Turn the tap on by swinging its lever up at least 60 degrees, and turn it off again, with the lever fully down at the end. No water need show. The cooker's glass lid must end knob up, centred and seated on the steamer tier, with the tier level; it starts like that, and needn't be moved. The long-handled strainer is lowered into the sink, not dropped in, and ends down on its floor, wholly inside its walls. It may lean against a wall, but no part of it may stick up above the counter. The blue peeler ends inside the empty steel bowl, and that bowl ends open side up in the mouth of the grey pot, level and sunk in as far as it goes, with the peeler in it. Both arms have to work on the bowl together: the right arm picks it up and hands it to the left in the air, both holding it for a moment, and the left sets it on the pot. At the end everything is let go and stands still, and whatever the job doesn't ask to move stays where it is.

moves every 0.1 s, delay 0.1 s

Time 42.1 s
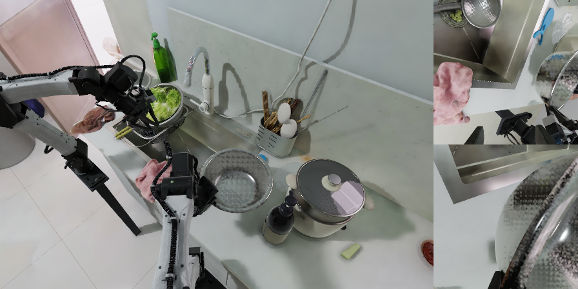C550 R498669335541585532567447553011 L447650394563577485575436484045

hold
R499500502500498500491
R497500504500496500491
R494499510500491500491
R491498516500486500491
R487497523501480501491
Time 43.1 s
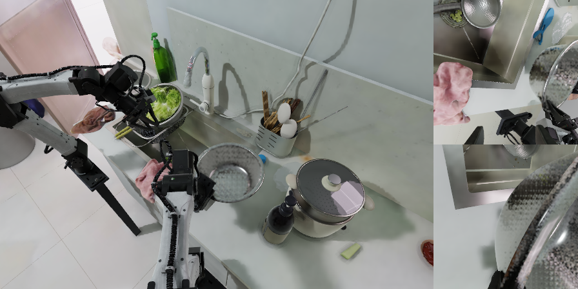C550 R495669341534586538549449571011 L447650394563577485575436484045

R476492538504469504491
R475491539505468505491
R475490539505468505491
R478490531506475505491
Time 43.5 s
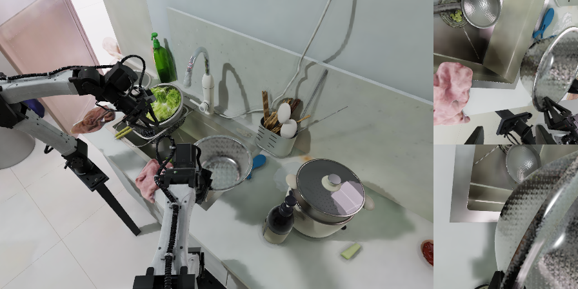C550 R491669348523588542530452582011 L447650394563577485575436484045

R478490530507476505491
R479490528507478506491
R480490528506479506491
R481489525507483506491
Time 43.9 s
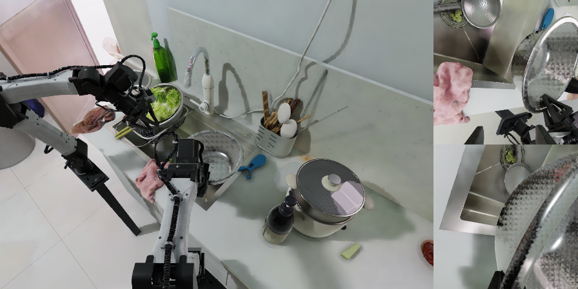C550 R488669352515588545516453587011 L447650394563577485575436484045

R481489523507484506491
R482489521507485506491
R482490522507485506491
R483490522507486506491
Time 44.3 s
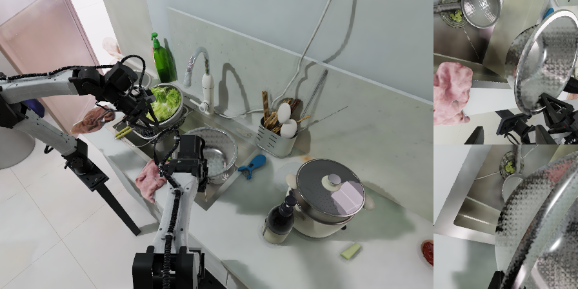C550 R486669355511588546507454588011 L447650394563576485575436484045

R484490520507488506491
R484489519507489506491
R484489519507489507491
R485489517507490507491
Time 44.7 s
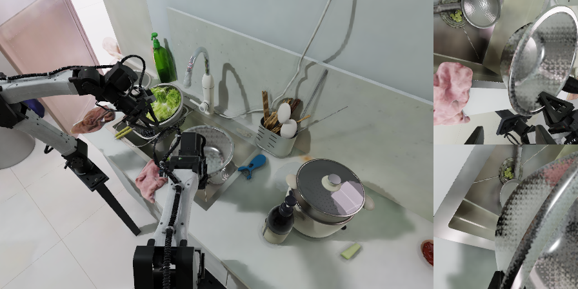C550 R485669357507589546501454589011 L447650394563576485575436484045

R486490516507492507491
R486490514507493507491
R486490514507494507491
R487490514507494506491
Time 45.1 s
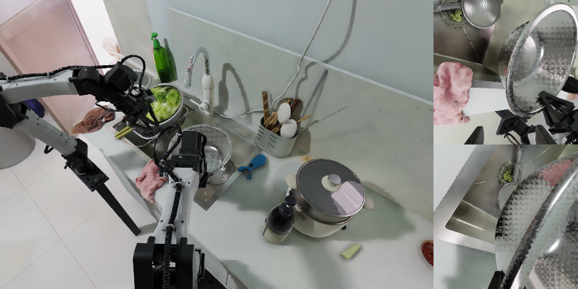C550 R484668357506588546499454589011 L447650394563576485575436484045

R487490513507494506491
R488491512506495506491
R490494508504496505491
R493497505502497504491
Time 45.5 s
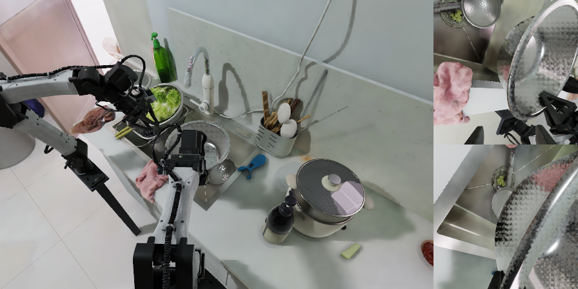C550 R482666360501586551498449586011 L447650394563576485575436484045

R496500502
R498501500
hold
hold
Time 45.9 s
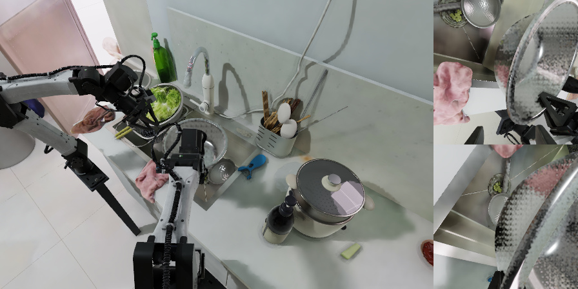C550 R481666361498586551497449586011 L447650394563576485575436484045

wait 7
L506505497
L511511494502500499500
L519521491
L522530491502499500500
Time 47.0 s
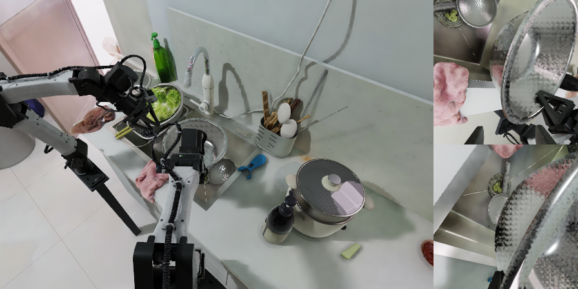C550 R481666361498586551497449586011 L450648391565574483571433481045

L521537495502496502500
L514529500502495503500
L512524503502495502500
L511522504502495501500
